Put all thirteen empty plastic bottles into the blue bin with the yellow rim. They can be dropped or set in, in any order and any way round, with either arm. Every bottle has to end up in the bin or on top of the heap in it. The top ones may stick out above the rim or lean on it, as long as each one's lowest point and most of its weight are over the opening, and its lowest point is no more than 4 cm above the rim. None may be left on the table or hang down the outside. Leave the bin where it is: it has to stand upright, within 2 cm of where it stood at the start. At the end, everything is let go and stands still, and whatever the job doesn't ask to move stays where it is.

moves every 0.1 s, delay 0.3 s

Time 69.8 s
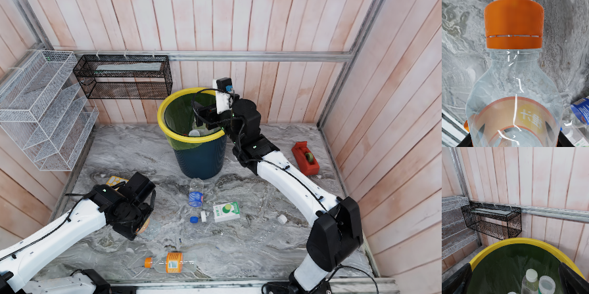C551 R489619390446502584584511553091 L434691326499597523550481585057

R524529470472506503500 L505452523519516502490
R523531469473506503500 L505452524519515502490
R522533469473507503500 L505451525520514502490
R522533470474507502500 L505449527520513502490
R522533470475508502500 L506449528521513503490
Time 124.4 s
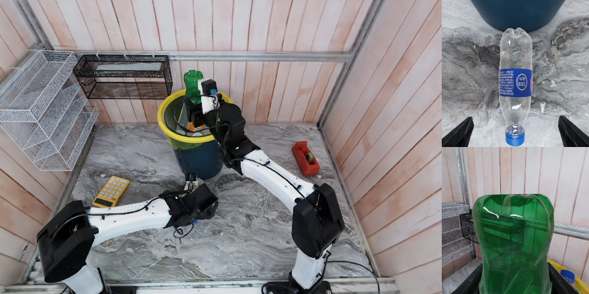C551 R478615395448482583585500553061 L474702345500583556600501497090

R504491496
R503494498
R502499500
R501502501
R500504501
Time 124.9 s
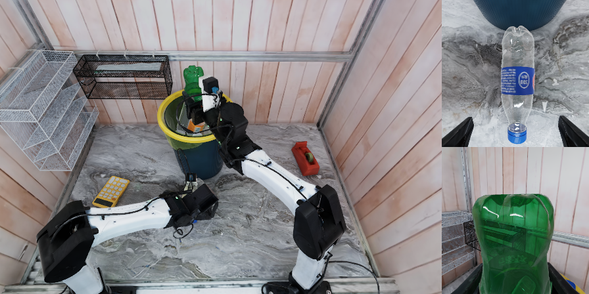C551 R479611394447478582584500554061 L474702345500583556600502497090

R500504501
R500504501
R500503501
R499504501
R499504501
R499503501
R500503501
R500504500501501500490 L509506511503503497500
R501504499503500501490 L517512522505506494500
R501504499503500501490 L516511521504505494500
R502509500 L507521520501504497500
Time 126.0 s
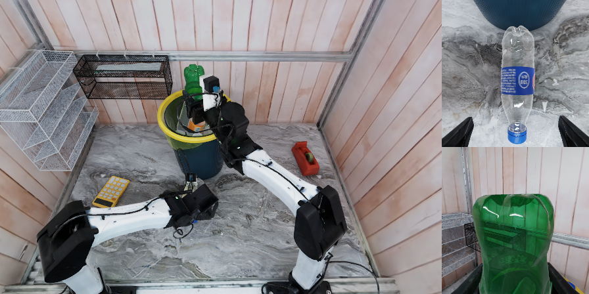C551 R479610394448478582584500554061 L475702345500583557600501497090

R502512499502501501490 L499529518499502499500
R502518499 L494535516497501501500
R502522500 L491537512495501503500
R502520500 L494527507496501502500
R502518500 L496519505497501500500
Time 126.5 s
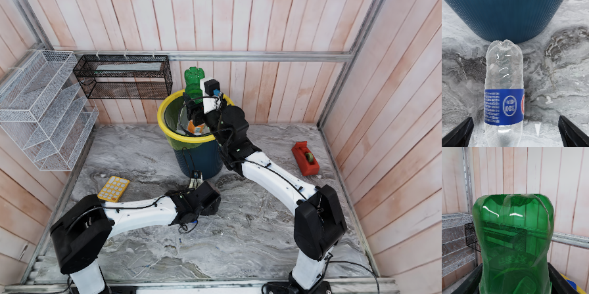C551 R479614393447477582584500554061 L477710353503580560600500495090

R501520501500501500490 L498511502497501499500
R500525503498501498490 L497509501497501499500
R500522503498501498532 L497507499497501499460
R500517503499501499532 L497506499497501499460
R500512503500501499524 L498506498497501499460
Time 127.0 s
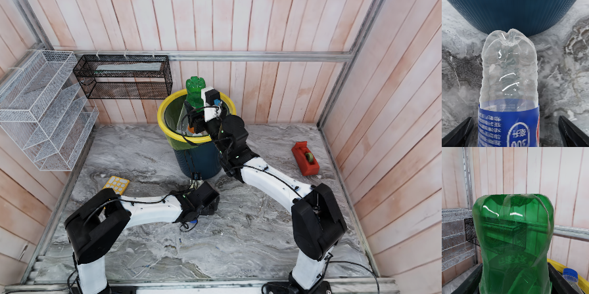C551 R479620393447477582584500554061 L476716356500581558600503496090

R500511503 L497506498497501499477
R499513503 L497506498497501500479
R499513503 L497506497498501500480
R499513504 L497506496498501501480
R503510497 L497495494
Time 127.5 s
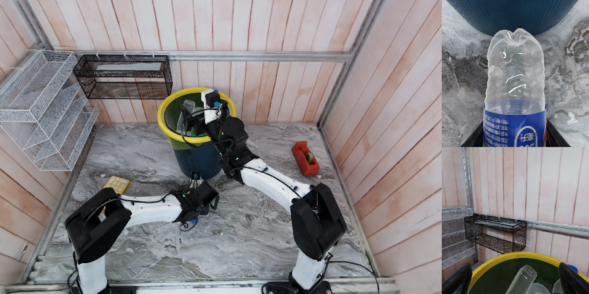C551 R479621393447477582584500554091 L476716356501582558600501496052

R507508491 L497485493
R513506481 L495473487499502499490
R519494471 L494460481501503498490
R522481467503499501500 L495449479504504495490
R521477468504499501500 L496444480506505493490
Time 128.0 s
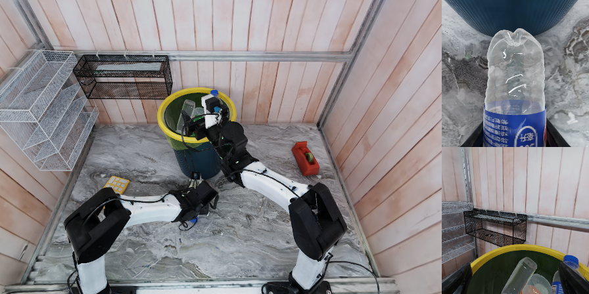C551 R480630391447482583584500554091 L475716355501583556600502495052

R517482473502498499500 L498446478506507492490
R513492477499498496500 L498449477505509492490
R510498482497497493500 L498451476504511492490
R510502485496497492500 L499451476504512491490
R510505489495497491500 L499451476505515490490
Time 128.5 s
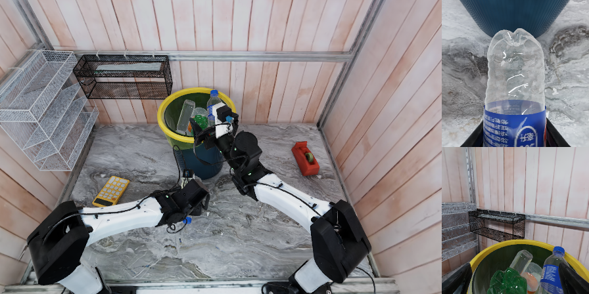C551 R488624380446479582584500555091 L472699348511580559599494489052

R511507492494497490500 L500451475505516489490
R512508494494497490500 L500451475507519488490
R513508495494497490500 L500450477508520488490
R515506494494497491500 L500450478511521488490
R516504494494497491500 L500449480513521488490
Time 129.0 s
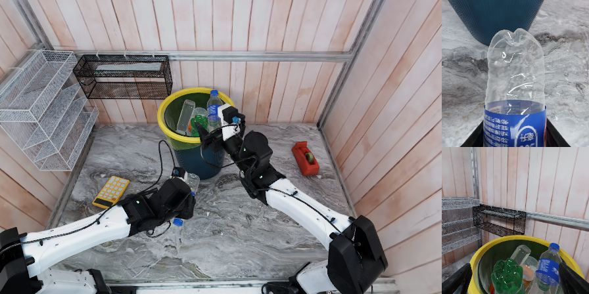C551 R492623376443486581582496557091 L471682339532574559594482472052

R518501493494497491500 L501448483516520487490
R519499493494498492500 L502445486519519487490
R520496492494498492500 L503442494523515487490
R522494491494498493500 L504437500526512486490
R524493491494499493500 L504435511526507486490
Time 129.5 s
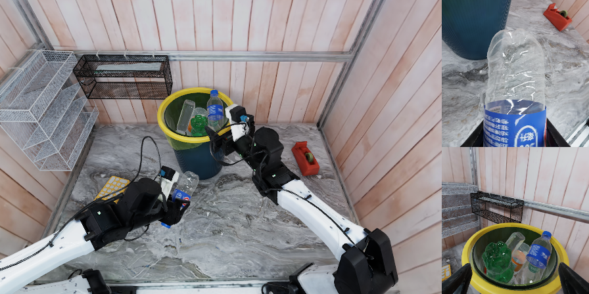C551 R499626376442498581581492558091 L468667332555562557582474449052

R524494490494499494500 L503434518525503486490
R523495489494499494500 L502435525522499487490
R522496489494499494500 L502432528521496487490
R521497489493499495500 L502429532519495486490
R521496488493499495500 L501428534517494486490
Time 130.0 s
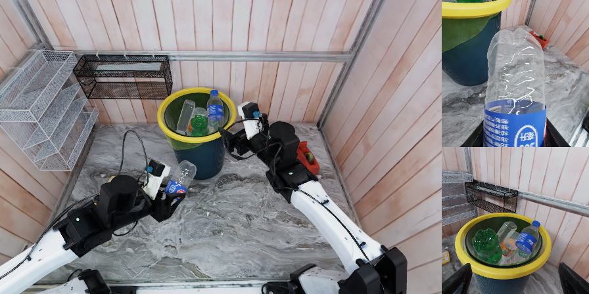C551 R509626374443508582581491557091 L467655335564544563576479438052

R519497488493498495500 L500430536514495486490
R518498488494498496500 L501432535512496487490
R515499488494497496500 L501435534508498488490
R513500488493497496500 L501437532505499488490
R510498488493497497500 L501440531501500489490
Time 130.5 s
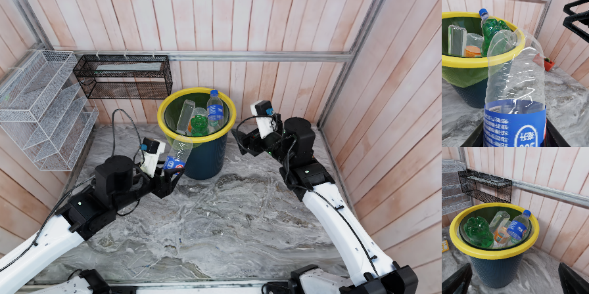C551 R518626373445517582582491556091 L467641350560533573580479443052

R509498488494496497500 L501446529498501491490
R507500488494496497500 L501453530496502492490
R507500488494496498500 L501460530494503493490
R505499488494495498500 L501467531493503494490
R504499489494495498500 L503471531494504494490
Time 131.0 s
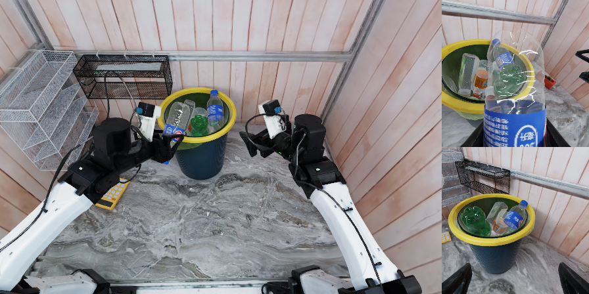C551 R524628371446526580581493558091 L466626367560531574580472447052

R503499489494495498500 L503474532495504494490
R503502490493495499500 L504475532496505494490
R503504492493495499500 L505475533499505493490
R503505493492495499500 L507476532501506492490
R501505493493495499500 L512481528503507491490
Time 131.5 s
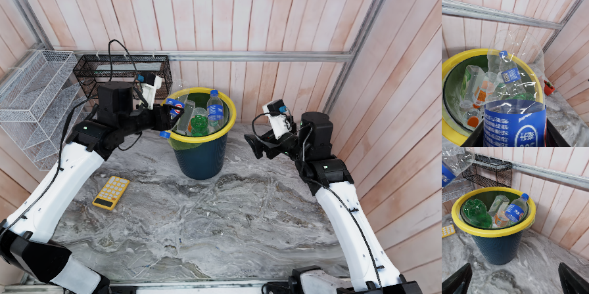C551 R526628369444531577580495560091 L466621385562537569578463451052

R501505493493496499500 L516482523504508491490
R500504493494496500500 L517482517505508492490
R500502495495496500500 L514476508507506493490
R500502496496497500500 L512474505508505493490
R499501496496497500500 L511472503509504493490
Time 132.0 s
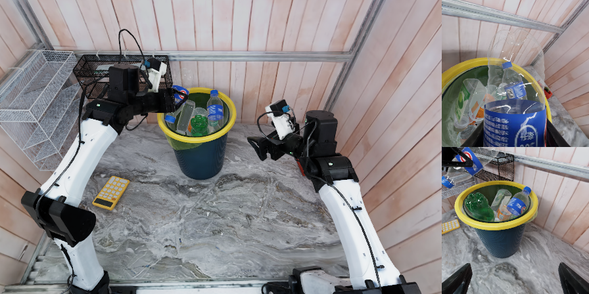C551 R528629367442536573578498562091 L469623399568537564573455449052

R499501495497497500500 L512472506509504492490
R500500496497497500500 L511474507509504493490
R500500496497498500500 L511474506509504493490
R499500496497498500500 L511472505510503493490
R499500496497497500500 L510470504510503493490
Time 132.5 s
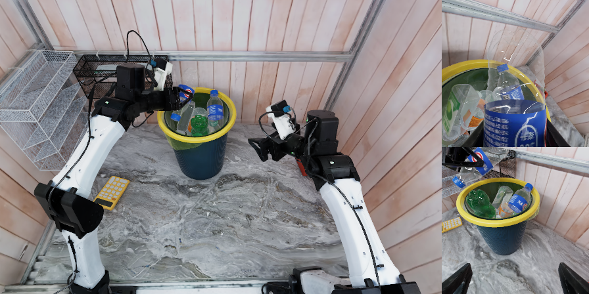C551 R528630367442537572577499563091 L473625402571536560569452446052

R499499496497497500500 L510470504510503494490
R499499497497498500500 L508470502510503494490
R499500497 L507471500509502495490
R499502498 L505471498509502495490
R500502499 L505471498509502496490
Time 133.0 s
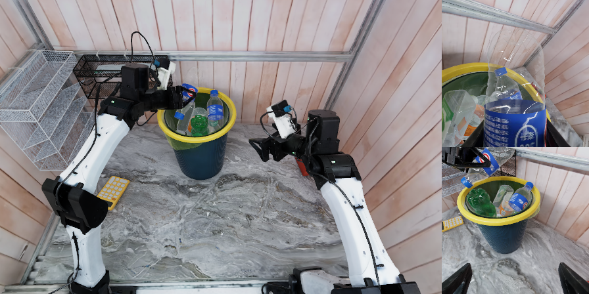C551 R529630366441538571577500564091 L475626405573533559567451445052

L505471498509502496490
L505472498509501496490
L503476498507501496490
L502483498505500497490
L501487497503500498490
